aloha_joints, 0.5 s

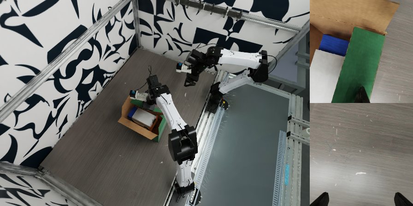R joints 9 59 54 -64 0 -2, 218 -268 160, 34 6 -94, 18 -98 0, 84. L joints -45 115 106 -57 -19 -56, 376 10 163, 49 -2 -87, 23 -96 15, 0. Camera 127 384 944, 22 -45 -87, -90 -44 0
[-0.789, 2.010, 1.845, -1.001, -0.340, -0.983, 0.00, 0.151, 1.038, 0.943, -1.125, -0.006, -0.026, 0.91]

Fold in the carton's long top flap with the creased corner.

[-0.726, 1.922, 1.729, -0.901, -0.294, -0.893, 0.00, 0.151, 1.038, 0.943, -1.125, -0.006, -0.026, 0.91]
